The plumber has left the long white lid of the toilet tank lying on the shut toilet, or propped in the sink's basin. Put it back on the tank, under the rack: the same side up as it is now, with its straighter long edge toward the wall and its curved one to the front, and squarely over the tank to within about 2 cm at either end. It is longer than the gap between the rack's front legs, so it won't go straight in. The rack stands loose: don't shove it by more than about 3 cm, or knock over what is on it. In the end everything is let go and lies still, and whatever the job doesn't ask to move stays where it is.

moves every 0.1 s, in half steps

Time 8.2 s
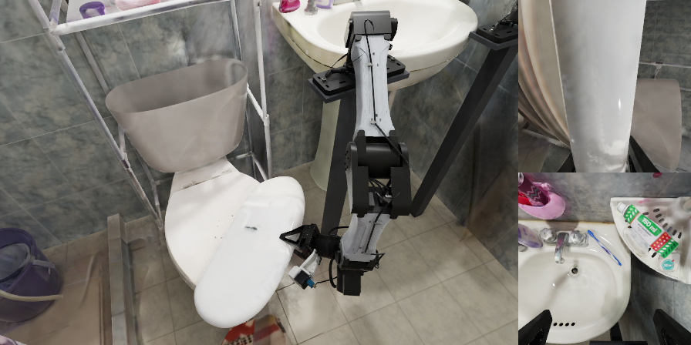C549 R616528509482588545593500538095 L504694355412533534470405511037

L492456505498504503490
L485434490494504506490
L472420469489506510490
L465418454484506511490
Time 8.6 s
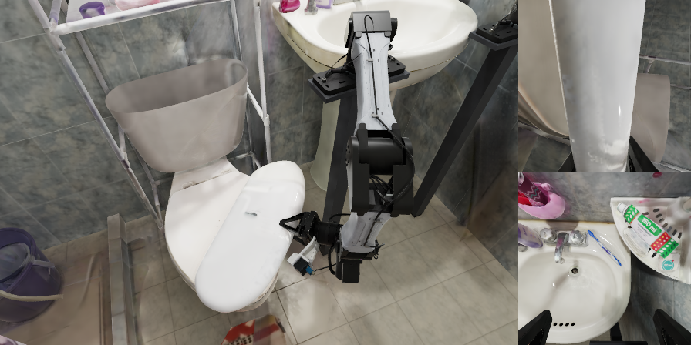C549 R616528509482588545593500538095 L503686362413530538469405506037

L463434458484504514490
L466446467489500514490
L475466475493498512490
L482476479492498509490
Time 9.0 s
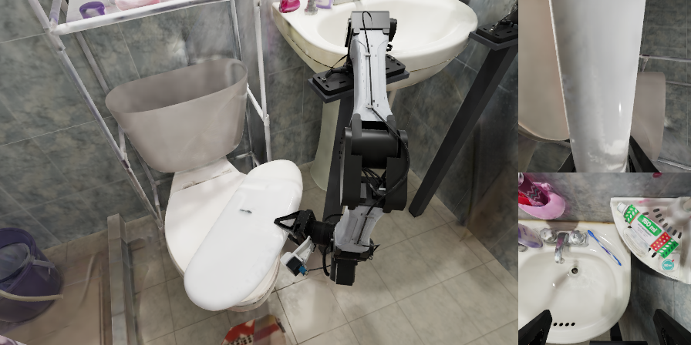C549 R616528509482588545593500538095 L501681360413529539472404508037

L485478474492498509490
L487478471490496508490
L486478470490496508490
L486478470490496508490
